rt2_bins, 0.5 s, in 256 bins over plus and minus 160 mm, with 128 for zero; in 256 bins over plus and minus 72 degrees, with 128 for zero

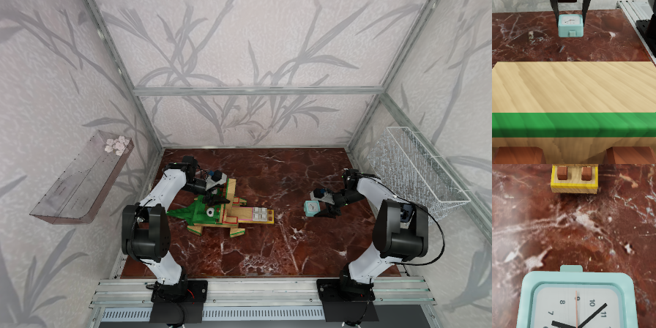R 284 -237 107, 3 69 -72, 100 -3 1, 60. L 298 128 210, -5 -92 -39, -100 6 0, 63. Camera -116 56 886, 64 0 -77, -1 -100 -1

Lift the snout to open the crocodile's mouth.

0 128 128 128 128 128 128 203 128 128 128 128 128 128 20
